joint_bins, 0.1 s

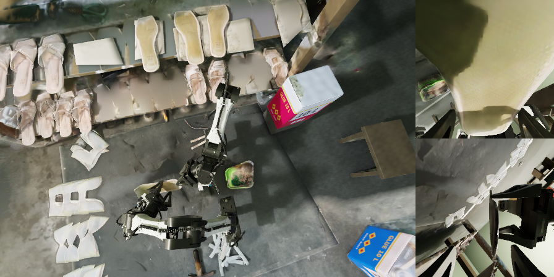R joints 63 41 19 -24 41 -96, 194 -49 318, 83 17 -54, 28 70 65, 63. L joints -14 122 87 -80 51 -7, 275 -19 290, -46 -69 -56, 28 -71 64, 72. Camera 80 26 1294, -5 -23 -97, -98 19 0

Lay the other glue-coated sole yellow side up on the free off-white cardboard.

125 132 127 134 126 125 148 128 128 128 128 128 128 85
